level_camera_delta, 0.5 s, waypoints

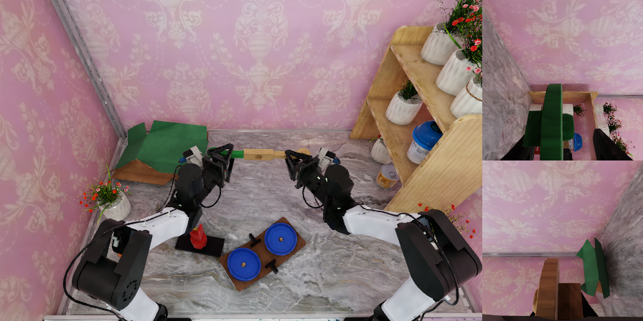R 141 664 549, -55 1 84, 0 100 -1, 17. L -35 655 548, 54 1 84, 0 -100 1, 58. Camera 891, 0 78 62, 100 0 0

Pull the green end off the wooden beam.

R500500500500500500494 L499512507498499501501
